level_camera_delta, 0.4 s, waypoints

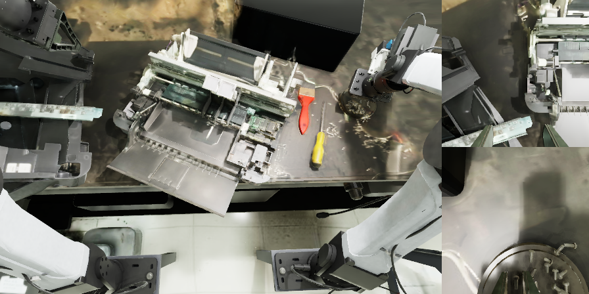R 414 517 413, 16 86 49, 95 0 -31, 15. L -289 305 350, 17 91 38, 92 -1 -39, 43. Camera 553, 2 92 40, 100 -2 0

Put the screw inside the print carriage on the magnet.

R468432468494459488499 L500500500500500500499
